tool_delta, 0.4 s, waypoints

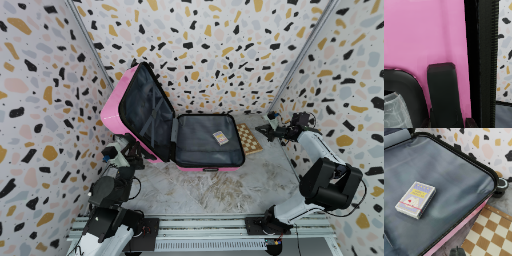R 373 578 484, -70 44 57, 64 1 77, 0. L -222 455 293, 1 -12 99, 97 -22 -4, 28. Camera 802, 1 77 64, 100 -1 0

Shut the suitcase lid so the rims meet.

R500500500 L503496499502501499472
